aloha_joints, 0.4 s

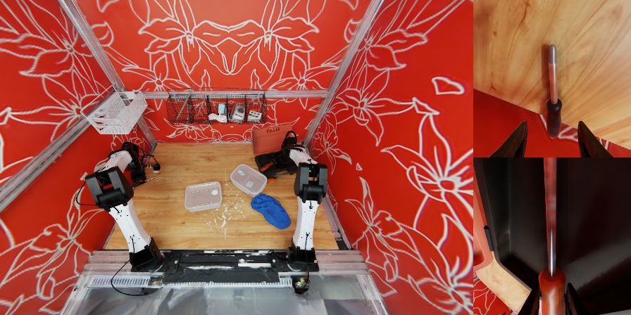R joints -4 132 106 -47 -27 52, 513 -277 43, 31 42 -85, -72 -48 -50, 25. L joints 25 130 108 -62 -13 87, 406 525 43, 0 24 -97, -88 -47 -11, 52. Camera -61 -56 790, 65 0 -76, 0 -100 -1
[0.438, 2.262, 1.882, -1.081, -0.229, 1.513, 0.54, -0.075, 2.301, 1.852, -0.822, -0.471, 0.913, 0.26]

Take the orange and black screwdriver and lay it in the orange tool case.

[0.438, 2.262, 1.882, -1.081, -0.229, 1.513, 0.55, -0.070, 2.312, 1.881, -0.872, -0.446, 0.901, 0.14]
